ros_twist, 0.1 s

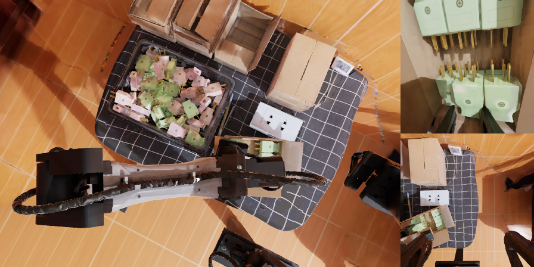R 278 -268 306, 47 1 -88, 1 -100 -1, 93. L 209 -50 57, 26 3 -96, -93 -26 -26, 32. Camera 149 -1 784, 11 6 -99, 45 -89 0

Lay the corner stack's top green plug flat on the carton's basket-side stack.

right_twist: {linear: {x: 0.000, y: 0.000, z: 0.000}, angular: {x: 0.00, y: 0.00, z: 0.00}}
right_gripper: {position: 0.093}
left_twist: {linear: {x: 0.005, y: 0.004, z: 0.018}, angular: {x: 0.00, y: 0.00, z: 0.00}}
left_gripper: {position: 0.038}
